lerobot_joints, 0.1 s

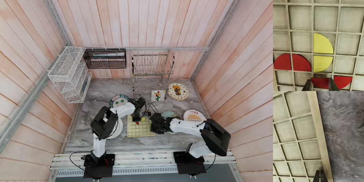R joints 49 86 41 -26 1 62, 193 -84 17, 21 22 -95, -20 -94 -26, 2. L joints -41 112 76 -45 3 45, 285 38 24, 7 -15 -99, -100 -5 -6, 23. Camera -107 68 892, 62 -3 -78, -3 -100 1
{"right_j1.pos": 49.3, "right_j2.pos": 86.3, "right_j3.pos": 41.0, "right_j4.pos": -26.4, "right_j5.pos": 1.2, "right_j6.pos": 62.1, "right_grip.pos": 2, "left_j1.pos": -41.3, "left_j2.pos": 111.6, "left_j3.pos": 75.8, "left_j4.pos": -44.8, "left_j5.pos": 3.2, "left_j6.pos": 45.4, "left_grip.pos": 25}

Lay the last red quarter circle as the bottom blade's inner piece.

{"right_j1.pos": 49.0, "right_j2.pos": 88.3, "right_j3.pos": 39.9, "right_j4.pos": -29.2, "right_j5.pos": 0.9, "right_j6.pos": 61.8, "right_grip.pos": 2, "left_j1.pos": -41.2, "left_j2.pos": 111.8, "left_j3.pos": 76.1, "left_j4.pos": -46.7, "left_j5.pos": 3.3, "left_j6.pos": 45.5, "left_grip.pos": 14}
